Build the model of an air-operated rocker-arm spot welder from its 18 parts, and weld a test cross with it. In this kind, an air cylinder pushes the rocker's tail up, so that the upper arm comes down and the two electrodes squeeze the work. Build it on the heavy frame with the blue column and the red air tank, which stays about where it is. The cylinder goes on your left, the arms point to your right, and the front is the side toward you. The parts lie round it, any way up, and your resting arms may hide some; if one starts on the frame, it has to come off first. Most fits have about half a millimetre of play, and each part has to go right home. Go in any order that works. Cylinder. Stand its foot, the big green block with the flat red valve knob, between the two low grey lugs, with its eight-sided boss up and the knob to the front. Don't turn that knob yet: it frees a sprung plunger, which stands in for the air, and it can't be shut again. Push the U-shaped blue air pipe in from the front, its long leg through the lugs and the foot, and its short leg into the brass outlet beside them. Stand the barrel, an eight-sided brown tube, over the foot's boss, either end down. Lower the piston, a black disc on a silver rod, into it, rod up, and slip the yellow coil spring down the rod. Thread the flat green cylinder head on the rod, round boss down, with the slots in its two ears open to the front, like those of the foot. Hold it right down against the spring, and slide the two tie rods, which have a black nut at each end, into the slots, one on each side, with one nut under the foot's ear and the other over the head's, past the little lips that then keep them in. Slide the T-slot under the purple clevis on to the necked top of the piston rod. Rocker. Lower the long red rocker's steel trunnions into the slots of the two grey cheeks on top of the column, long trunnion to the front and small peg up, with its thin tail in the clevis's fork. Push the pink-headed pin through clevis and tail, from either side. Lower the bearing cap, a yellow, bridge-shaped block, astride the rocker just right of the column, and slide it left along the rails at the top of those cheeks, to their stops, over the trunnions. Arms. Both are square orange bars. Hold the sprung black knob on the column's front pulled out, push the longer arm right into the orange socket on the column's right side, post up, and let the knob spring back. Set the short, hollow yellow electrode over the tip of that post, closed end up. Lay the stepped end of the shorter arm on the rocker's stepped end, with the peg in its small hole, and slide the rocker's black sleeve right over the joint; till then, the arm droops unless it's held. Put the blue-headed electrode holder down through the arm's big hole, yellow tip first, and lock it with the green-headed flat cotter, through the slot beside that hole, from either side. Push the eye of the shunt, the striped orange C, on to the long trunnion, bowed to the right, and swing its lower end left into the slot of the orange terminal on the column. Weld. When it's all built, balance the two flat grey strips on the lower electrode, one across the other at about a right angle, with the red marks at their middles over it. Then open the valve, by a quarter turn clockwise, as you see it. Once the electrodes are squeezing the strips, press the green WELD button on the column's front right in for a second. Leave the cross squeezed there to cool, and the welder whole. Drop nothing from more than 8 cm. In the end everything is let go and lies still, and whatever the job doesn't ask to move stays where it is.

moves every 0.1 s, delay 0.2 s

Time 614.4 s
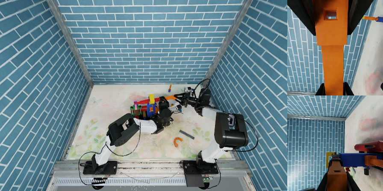C550 R552658383409510540512599502024 L532659382503498600513599502028

L509500501
L510499501
L512499501500503501500
L513499502500504501500
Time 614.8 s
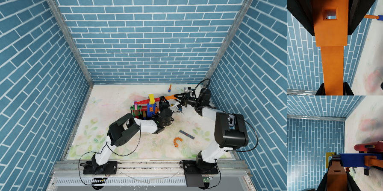C550 R552658383409510540512599502024 L532659382501498600513599502028

L500500500500500500500
L500500500500500500500
hold
hold
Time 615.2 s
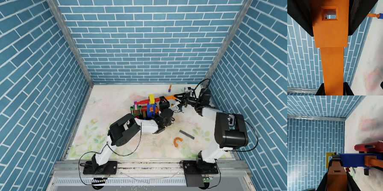C550 R552658383409510540512599502024 L532659382498498600513599502028

R500499500 L501500500500501500526
R499499500 L501500500500501500526
R499499500500500500533 L501500500500501500515
R499499500500500500533
R500497500500500501527
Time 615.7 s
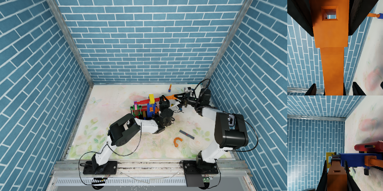C550 R552658383409510540512599502026 L532659382498498600513599502053

R500491503503500501500
R500488504505500500500
R500488504505500500500
R501488504505500500500
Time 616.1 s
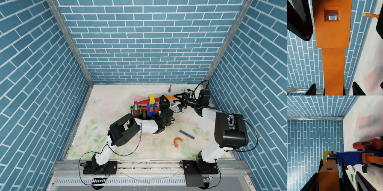C550 R551661382409512540512599497056 L532659382499498600513599502053

R501488504504500500500 L500500497
R500489504504500500500 L499500494
R503491502 L499500493
R506495499 L499500491
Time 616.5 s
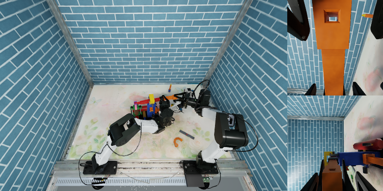C550 R552659382409511540512599500056 L532660382499498600513599502053

R507498497 L499498482
R508498496 L498496475
R513497492 L497494471
R515497489 L496489472501498498500
